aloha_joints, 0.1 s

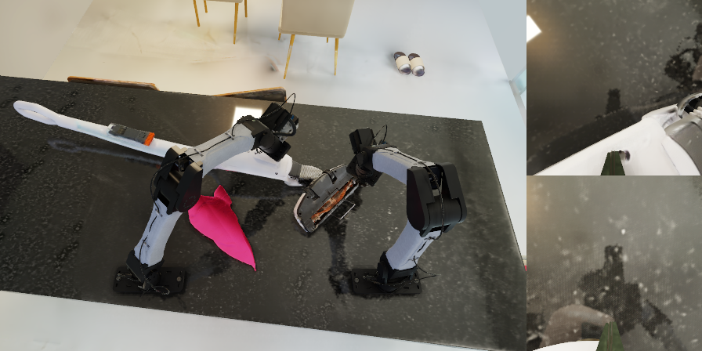R joints 12 100 57 -32 17 48, 351 -328 41, 30 -24 -92, -62 -78 0, 0. L joints -43 130 113 -45 0 0, 404 -36 107, 34 -33 -88, -69 -73 0, 0. Camera -198 28 989, 50 -1 -87, 0 -100 1
[-0.758, 2.267, 1.979, -0.784, 0.000, -0.002, 0.00, 0.201, 1.746, 0.998, -0.560, 0.299, 0.830, 0.00]

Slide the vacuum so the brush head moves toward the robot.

[-0.759, 2.298, 1.957, -0.794, -0.003, -0.001, 0.00, 0.221, 1.757, 0.995, -0.574, 0.292, 0.836, 0.00]
